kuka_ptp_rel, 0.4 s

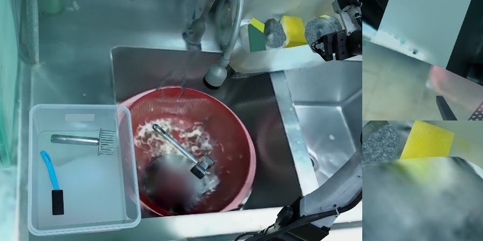R joints -50 109 96 -44 -20 -42, 356 -642 509, 59 -17 -79, -8 -99 15, 79. L joints 41 91 110 -90 18 37, 270 478 621, 44 -2 -90, 1 -100 3, 92. Camera 75 193 1175, 28 -45 -85, -46 -84 29

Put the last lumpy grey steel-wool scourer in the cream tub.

R: PTP_REL {A1 3.33, A2 9.92, A3 12.61, A4 -1.05, A5 4.42, A6 8.64}
R: GRIP(74.7)
L: GRIP(91.8)
